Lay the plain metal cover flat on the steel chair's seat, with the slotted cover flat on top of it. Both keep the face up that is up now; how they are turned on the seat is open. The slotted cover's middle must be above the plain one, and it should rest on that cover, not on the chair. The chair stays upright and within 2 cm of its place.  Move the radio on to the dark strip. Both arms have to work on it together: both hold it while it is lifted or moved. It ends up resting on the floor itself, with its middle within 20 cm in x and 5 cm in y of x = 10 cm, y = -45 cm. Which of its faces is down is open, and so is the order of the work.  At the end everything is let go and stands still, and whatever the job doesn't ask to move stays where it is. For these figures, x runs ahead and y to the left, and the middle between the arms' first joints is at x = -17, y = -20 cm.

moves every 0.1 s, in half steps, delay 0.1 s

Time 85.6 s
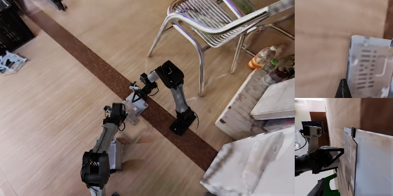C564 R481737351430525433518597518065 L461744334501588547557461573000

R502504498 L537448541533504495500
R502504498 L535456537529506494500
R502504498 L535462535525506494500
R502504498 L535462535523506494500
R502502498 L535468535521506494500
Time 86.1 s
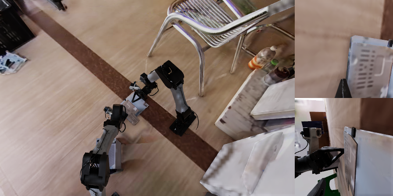C564 R481737351430525433518597518065 L461744334499586551556458572000

R502504498 L535474533521508494500
R502502498 L535478533521508492500
R502502498 L535484531519508492500
R502504498 L538488529517508491500
R502502498 L538494525515508491500
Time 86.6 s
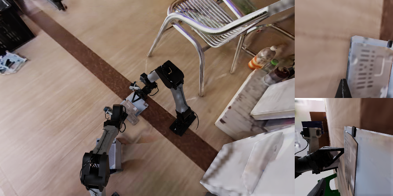C564 R481737351430525433518597518065 L461744334498585552556458571000

R502502498 L538494525515508491500
R502502498 L538494523513508491500
R502504498 L538494523513508491500
R502504498 L538494523513508491500
R502504498 L538494523513508491500
R502504498 L538494523513508491500
R502504498 L538494523513508491500
R502502498 L538494523513508491500
R502504498 L538494523513510491500
R502504498 L538494523513510491500
R502502498 L538494523513508491500
R502502498 L538494523513508491500
R502502498 L538494523513508491500
R502504498 L500500500500500500500
R502504498
R502502498
R502502498
R502504498 L504492502508510495500
R502504498 L506484505515522489500
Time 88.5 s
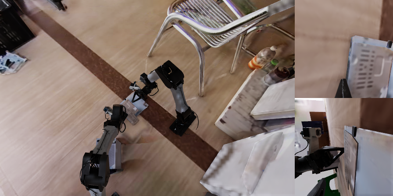C564 R481737351430525433518597518065 L461744335498585553556457571000

R502504498 L495490488509516491500
R502504498 L488492475501510494500
R502502498 L485486469494502499500
R502502498 L483480464488500501500
R502504498 L485470471490498503500
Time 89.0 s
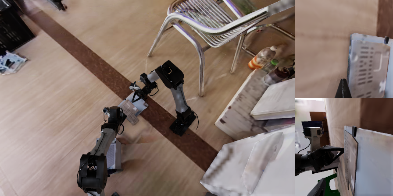C564 R481737351430525433518597518065 L461744333506583556557452566000

R502502498 L486460477492498503500
R502504498 L493452493496496504500
R502504498 L499446510500494504500
R502504498 L510442529506494503500
R502502498 L516442546512494503500
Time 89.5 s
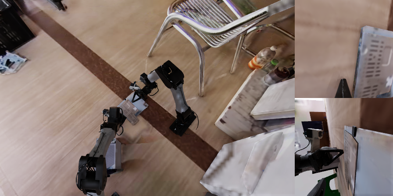C564 R481737351430525433518597518065 L460743329505588548557458571000

R502504498 L527452555516496503500
R502504498 L532464551514498503500
R502502498 L526470548514498503500
R502504498 L518468550518498502500
R502504498 L508470545518498502500
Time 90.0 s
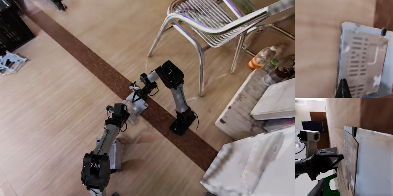C564 R481737351430525433518597518065 L467742335505587550558457569000

R502504498 L502474540518498502500
R502504498 L501480536516498501500
R502504498 L501488530514498503500
R502502498 L500492526512498503500
R502504498 L500500522510498503500
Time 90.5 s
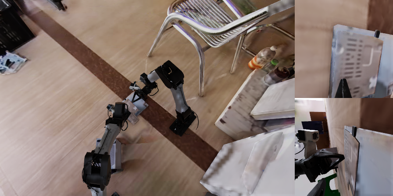C564 R481737351430525433518597518065 L467742337506585552557454568000

R502504498 L499504516508498503500
R502504498 L499510510
R502502498 L497512506502498504500
R502502498 L498514504
R502504498 L498512502
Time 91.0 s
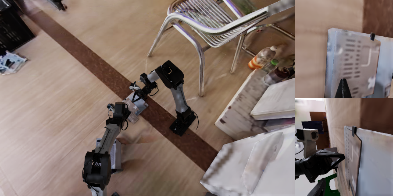C564 R481737351430525433518597518065 L467741339506583555557452566000

R502504498 L498512502
R502504498 L498512502
R502502498 L498512502
R504502498 L498512502
R502504498 L498512502
R502502498 L498512500
R502502498 L498512496
